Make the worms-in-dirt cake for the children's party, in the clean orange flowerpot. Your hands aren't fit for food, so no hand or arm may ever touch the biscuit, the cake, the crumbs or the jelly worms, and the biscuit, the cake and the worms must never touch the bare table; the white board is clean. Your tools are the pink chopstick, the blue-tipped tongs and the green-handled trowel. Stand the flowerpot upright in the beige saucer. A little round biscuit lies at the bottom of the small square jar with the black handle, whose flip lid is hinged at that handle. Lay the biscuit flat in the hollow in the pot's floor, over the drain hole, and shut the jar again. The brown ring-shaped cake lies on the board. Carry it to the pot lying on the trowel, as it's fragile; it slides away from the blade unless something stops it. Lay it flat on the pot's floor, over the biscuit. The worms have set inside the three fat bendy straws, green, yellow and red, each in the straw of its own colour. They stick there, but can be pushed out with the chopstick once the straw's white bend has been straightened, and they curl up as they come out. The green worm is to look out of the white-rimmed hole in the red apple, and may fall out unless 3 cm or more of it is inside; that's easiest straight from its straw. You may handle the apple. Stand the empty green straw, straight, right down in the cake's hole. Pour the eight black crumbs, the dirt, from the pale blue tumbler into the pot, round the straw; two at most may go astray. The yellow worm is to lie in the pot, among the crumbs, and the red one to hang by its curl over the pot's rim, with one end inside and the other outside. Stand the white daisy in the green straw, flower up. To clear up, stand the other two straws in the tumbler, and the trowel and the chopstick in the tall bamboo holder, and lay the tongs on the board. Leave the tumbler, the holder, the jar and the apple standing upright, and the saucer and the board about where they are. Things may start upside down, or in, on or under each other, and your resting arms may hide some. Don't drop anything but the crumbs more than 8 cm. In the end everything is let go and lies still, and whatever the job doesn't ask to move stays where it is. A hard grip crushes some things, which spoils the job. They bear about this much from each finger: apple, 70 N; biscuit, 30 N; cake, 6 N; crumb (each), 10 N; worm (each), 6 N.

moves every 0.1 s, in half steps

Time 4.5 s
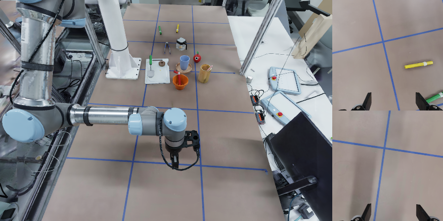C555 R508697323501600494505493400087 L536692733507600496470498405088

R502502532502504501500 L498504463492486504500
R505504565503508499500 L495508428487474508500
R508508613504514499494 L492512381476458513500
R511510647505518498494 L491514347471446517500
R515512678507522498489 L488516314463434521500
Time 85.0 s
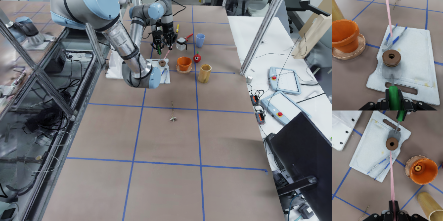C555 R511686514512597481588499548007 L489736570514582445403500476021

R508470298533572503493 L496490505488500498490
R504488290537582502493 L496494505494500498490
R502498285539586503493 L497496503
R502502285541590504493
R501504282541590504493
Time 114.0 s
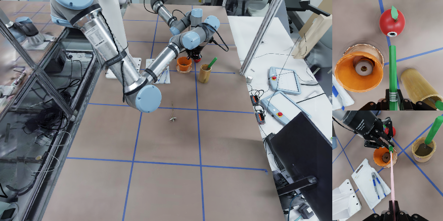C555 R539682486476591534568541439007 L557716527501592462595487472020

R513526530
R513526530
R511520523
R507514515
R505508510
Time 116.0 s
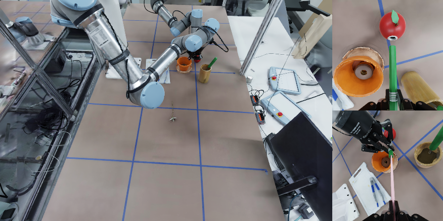C555 R542689493476591534568540438007 L558718530501592462595487472020

R507522522 L507516515
R507522522 L507516515
R507522522 L507516517
R506520519 L506514515
R505516516503500499493 L506512515
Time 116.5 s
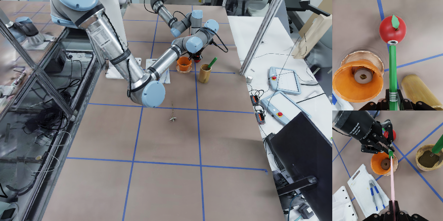C555 R543692496477591534568540439007 L559721532501592462595487472020

R505516516 L503508510
R505514516 L502506507
R508516520 L502504505
R509518522 L501502503
R510520527
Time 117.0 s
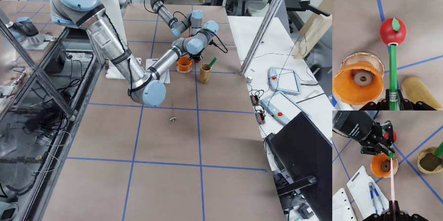C555 R544694499477591535568540439007 L559721533501592462595487472020

R512522527
R513522530
R513524530
R513524530
R513524530
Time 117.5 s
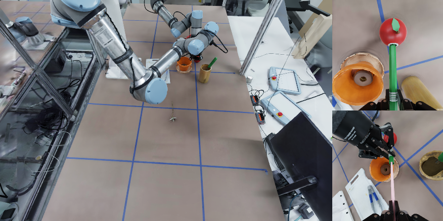C555 R546698503477591535568540439007 L559721533501592462595487472020

R511524529
R511524529
R511522529
R513522530
R509518522 L498494493
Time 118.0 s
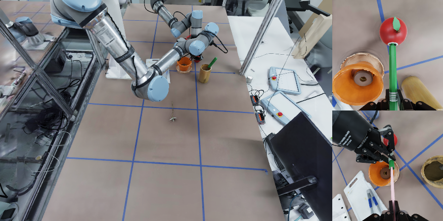C555 R548701508477591535568540439007 L559721533501592462595487472020

R507512517 L494490485
R505508510 L491484478
R502504507 L489478471
R501502504 L486474466
R501502503 L484474465
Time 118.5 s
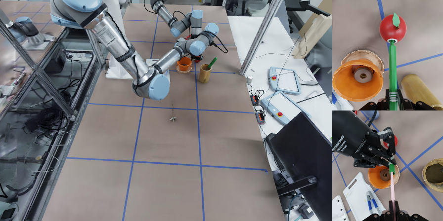C555 R548702509477591535568540439007 L559720531502593462595487472020

L483474464
L483474464
L484476467
L485478470
L489482477
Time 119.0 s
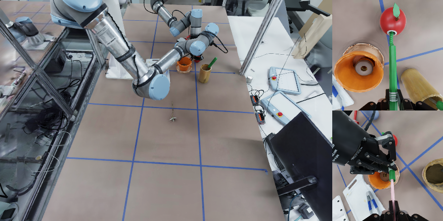C555 R549703510477591535568540439007 L557716527502593462595487472020

L491488482
L494492487
L495494490
L496496492
L496496492
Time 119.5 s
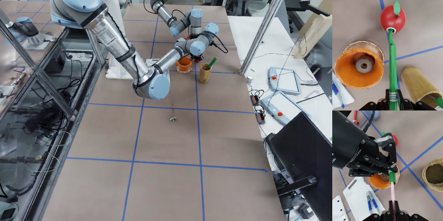C555 R549703510477591535568540439007 L556715525502592462595487472020

L496496494
L498498495
hold
hold
hold
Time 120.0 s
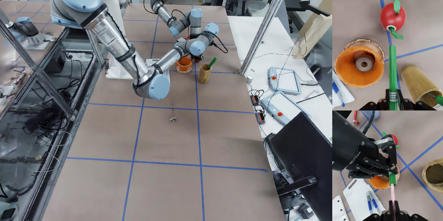C555 R549703510477591535568540439007 L556715524501592462595487472020

hold
hold
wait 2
R493488483
R484474465
R475452438
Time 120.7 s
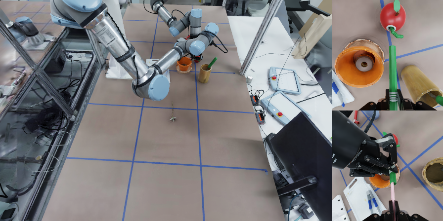C555 R548701508477591535568540439007 L556715524501592462595487472020

R465436416
R459422399
R455414390
R453410384
R452408382
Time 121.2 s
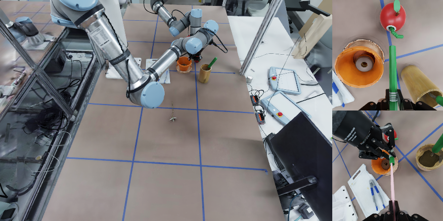C555 R542690494477591535568540439007 L556715524501592462595487472020

R448408381
R447408378
R422424376
R398442372503500499493
R369466370507500498493 L498478495494490498490
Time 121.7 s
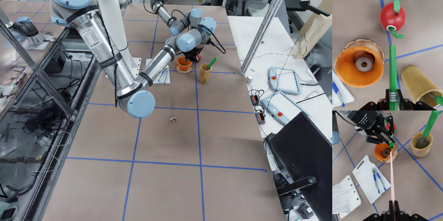C555 R532678475477591535568540439007 L556715524501592462595487472020

R348484370508500496493 L495458490490480499490
R342496374510500497493 L491442490478458497490
R342500382510500495493 L484432490470440496490
R363502400508500496493 L480438497461426495490
R383502415508500496493 L475446504457416496490
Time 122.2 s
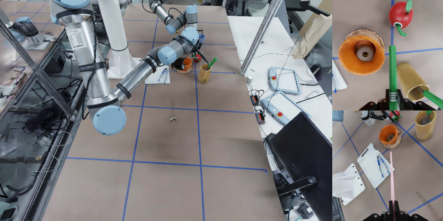C555 R509677457479590539569542441007 L555708524513588454598483496020

R418500442 L473454512454412497490
R449500463 L473458516453408496490
R472500482 L473462518451408496490
R486500491 L472462520451408496490
R495500496 L471464522451408496490
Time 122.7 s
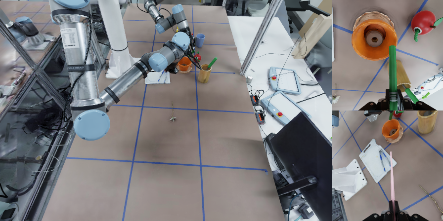C555 R501677451480589541570542442007 L552702526540575447588485545020

L471464522451408496490
L474492521454416497490
L476522519461426497490
L482548515471446498490
L486564510482466498490
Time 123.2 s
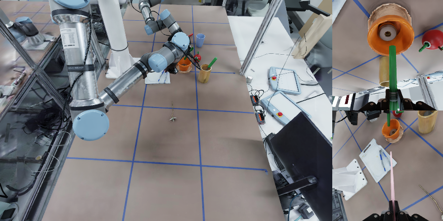C555 R501677451480589541570542442007 L548702529562563453562497578020

L492554506490482499490
L493540502494490500490
L496524501
L496512499
L496508499
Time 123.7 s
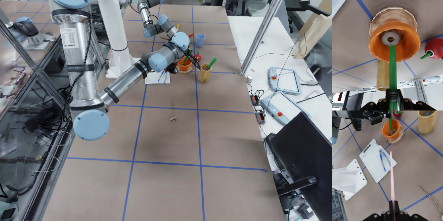C555 R501677451480589541570542442007 L548707530565561455557500582020

L498504499
hold
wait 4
L498514499
L497530501
L496540501
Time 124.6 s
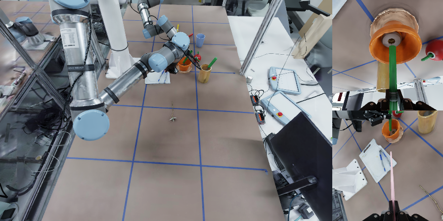C555 R501677451480589541569542442007 L547709530565561455557501582020

L497546501
L504542495
L511536491
L506524494494500492490
L501514498491500484490
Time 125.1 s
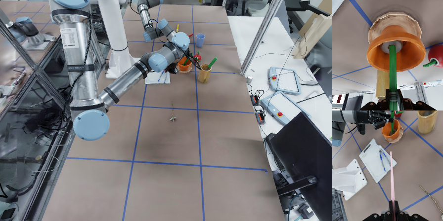C555 R501677451480589541569542442007 L548715529565560455557500582020

L490506505484500478490
L482502511482500473490
L477502518479500469490
L474502521479500468490
L471506522478500467490
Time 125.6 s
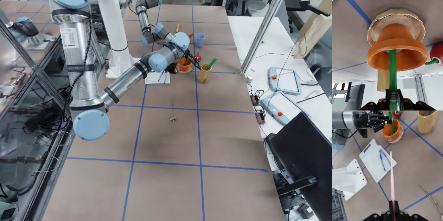C555 R501677451480589541569542442007 L546716531573546449557500582020

L469510523479500468490
L471518524481500470490
L473524523482500473490
L480522516488500481490
L485518512491500489490
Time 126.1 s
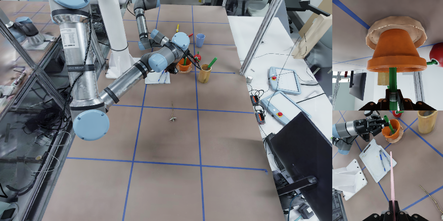C555 R501677451480589541570542442007 L542718534578529445557500582020

L492510506496500494490
L497502501
hold
hold
hold
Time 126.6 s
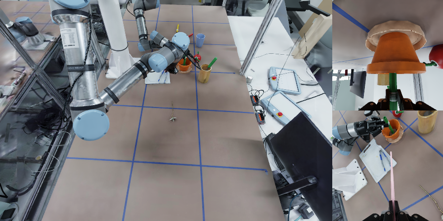C555 R501677451480589541570542442007 L541719534579527445557500582020

hold
L500498500500500500521
L500500500500500500521
L500500500500500500521
L500500500500500500521
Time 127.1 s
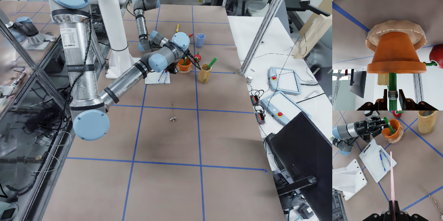C555 R501677451480589541570542442007 L541719534579527445557500582034

L500500500500500500513
hold
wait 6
L486490510
L472482520
L448464539
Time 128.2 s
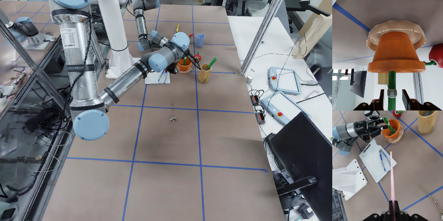C555 R501677451480589541570542442007 L540718535579527445557500582040

L432452557
L451444593503498503500
L477440623504496506500
L518444652507496511500
L550448669508494513500
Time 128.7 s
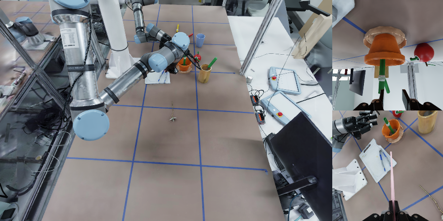C555 R501677451480589541570542442007 L534710549579530446556500583040

L573456682508494513500
L584464687509494516500
L588476693509494516512
L589484696509494516512
L587494697509494516522
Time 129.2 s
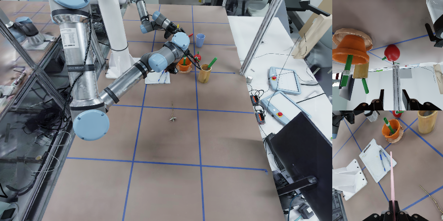C555 R501677451480589541570542442007 L547706577578538450554500584045

L586502699511494517522
L584510700511494517523
L582514699509494516522
L583524696509494516523
L586538694509494516522
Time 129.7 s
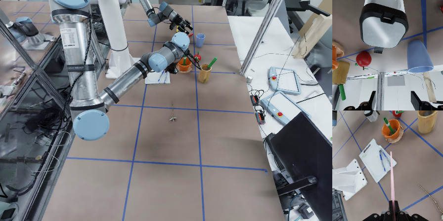C555 R501677451480589541570542442007 L558707603576546454552500586072

L579568658508494513515
L572594622507496511514
L556600576504496508505
L543598540
L527570520
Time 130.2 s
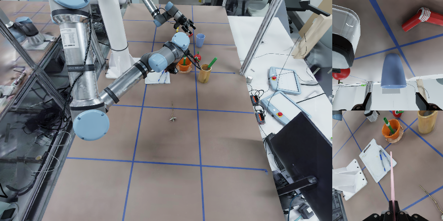C555 R501677451480589541570542442007 L569719622574552458550500587088

L516546508
L509526503
L504514501
L502506501
hold
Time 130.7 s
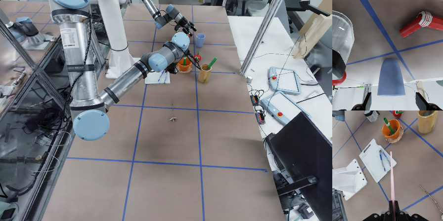C555 R501677451480589541570542442007 L571724623574553458549500587088

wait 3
L511510491
L525520483
L541534474
L556542466
L560542466
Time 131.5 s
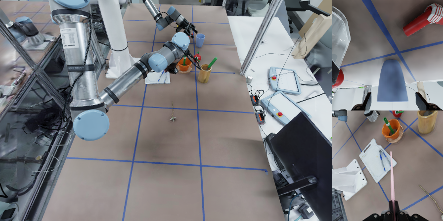C555 R501677451480589541570542442007 L575728620574553458549501587088

L560540468
L555536470
L551534473
L539524479
L525516488
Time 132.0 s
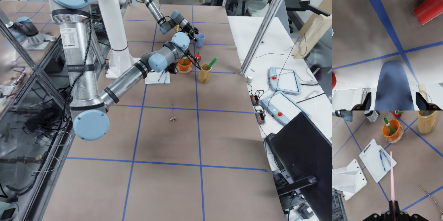C555 R501677451480589541570542442007 L582733616574553458549501587088

L515508493
L508502496
L504500499
hold
L502498501500502500472
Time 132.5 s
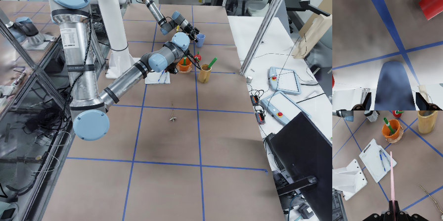C555 R501677451480589541570542442007 L584734615574553458549501587088

L502498501500502500472
L502500501500502500472
hold
L500500500500500500486
L500500500500500500486
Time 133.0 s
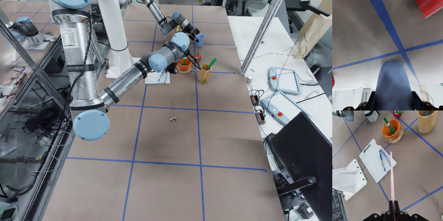C555 R501677451480589541570542442007 L584734615573553457550501587075

L500500500500500500486
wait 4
L500478500
L500454500
L498414499
L497380501
L492356487505502498490
L486344472508504494490
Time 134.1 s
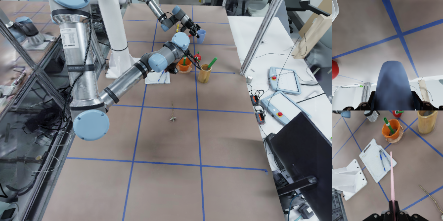C555 R501677451480589541570542442007 L584721615574553457550500587075

L472370433520508486490
L459400399531512479490
L447440370539516473490
L437472350545520469490
L433490337547522468490
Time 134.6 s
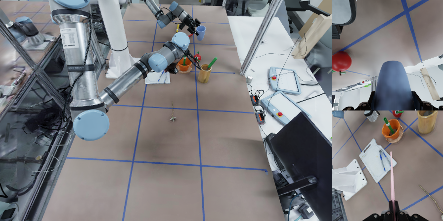C555 R501677451480589541570542442007 L578708600577551461555481582075

L431502332548522466490
L429508330548524466490
L429510330548524466490
L429510330548524466490
L431510332548522466490
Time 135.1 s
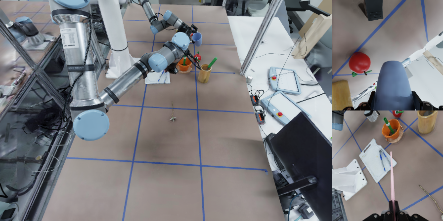C555 R501677451480589541570542442007 L569708575581546463558452566075

L437512350545520469490
L442512366539518473490
L459508403528512480490
L473506438519508488490
L483504464511504493490
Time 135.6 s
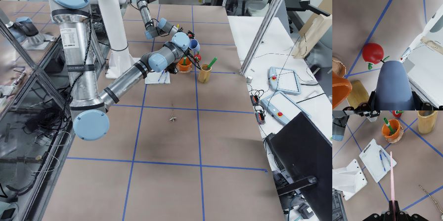C555 R501677451480589541570542442007 L561710557583542465555434551075

L491502482505502498490
L494502492
L497502497
hold
hold
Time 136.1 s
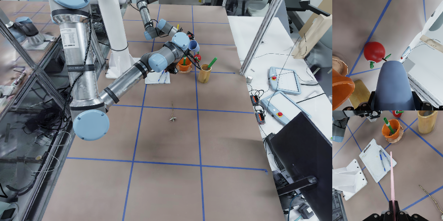C555 R501677451480589541570542442007 L560710556584542465555433550075

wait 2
L499500497511506493490
L500500494522510486490
L499500489536518476490
L499500485549524468490
L496500480557528463490
L495502477562532460490
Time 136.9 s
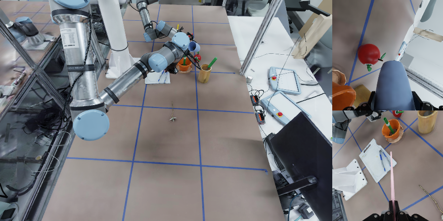C555 R501677451480589541570542442007 L560710554585539465550419530075

L495502473567532458490
L493504472567530458490
L491502470567528458490
L489502471567526459490
L488500473562524462490
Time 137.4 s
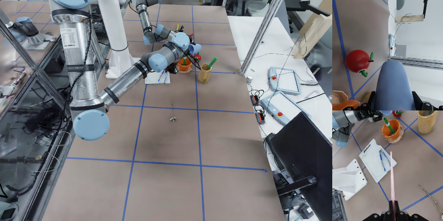C555 R501677451480589541570542442007 L559711550587532464532406493075

L488498475557522464490
L489496477552520467490
L491496478548518470490
L490494480545516473490
L491494482543514473490
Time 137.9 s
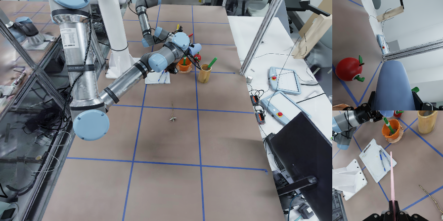C555 R501677451480589541570542442007 L557711547588528463515407467074

L491492482543514474490
L491492482541512474490
L489490482541512474490
L489488482541512474490
L489486482543512474490
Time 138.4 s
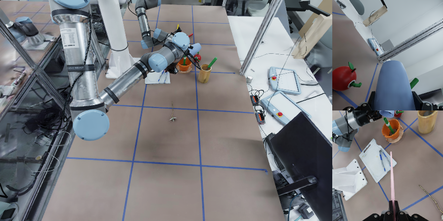C555 R501677451480589541570542442007 L556710544589524462500416446074

L489484482543512474490
L489484482543510474490
L489482482543510474490
L489482483541510474490
L489482483541510474490
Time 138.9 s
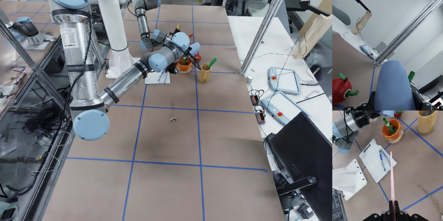C555 R501677451480589541570542442007 L554707541590520462485432428074

L492486487530508481490
L494490492521506488490
L498494495511502493490
L499496497506502496490
L501496498
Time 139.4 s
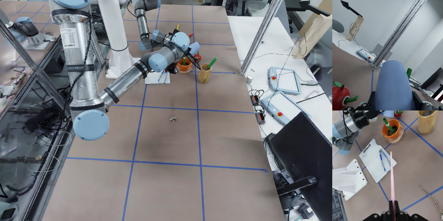C555 R501677451480589541570542442007 L553706540591518462479441422074

hold
hold
hold
hold
L504504506487496508490
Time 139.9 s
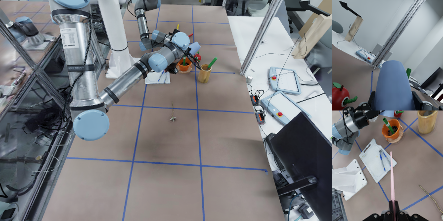C555 R501677451480589541570542442007 L553706540590518461478442422074

L507510511476492515490
L514520522454486531490
L517526529435482541490
L521528537417476552490
L524528542403472560490
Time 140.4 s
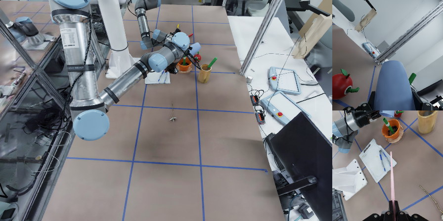C555 R501677451480589541570542442007 L555708542590523463494422438074

L524522546394468563490
L525516549391464566490
L523508550388460567490
L522502552390458568490
L516498552390454568490
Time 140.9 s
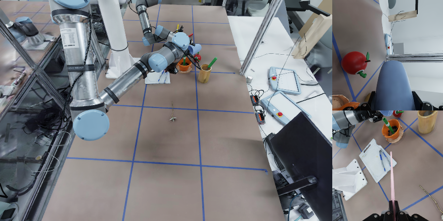C555 R501677451480589541570542442007 L559711549587532463531405492074

L512496551390452568490
L518494570395452565490
L525492587398452564490
L542490624410456560490
L557488655418460554490
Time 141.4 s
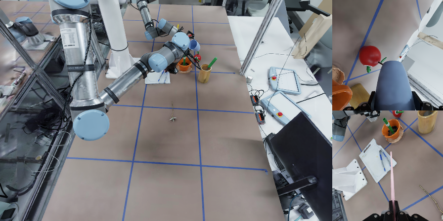C555 R501677451480589541570542442007 L562710561583542464555432548074

L569486680426466549490
L577484695431468546490
L579484702434470543490
L581482708437472542490
L580492705437472542490
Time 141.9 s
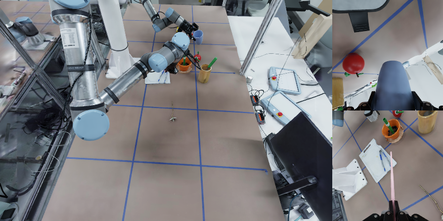C555 R501677451480589541570542442007 L574708589579548461557468576074

L579502702440472541490
L566542673450478534490
L553576641459482528490
L535608596473488518490
L520628560483492511490
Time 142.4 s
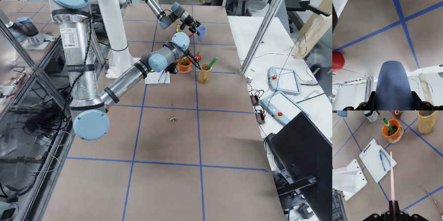C555 R501677451480589541570542442007 L583715612575550457551497586074

L510622533491496508490
L503612516497498503490
L499590508
L499572504
L497548501
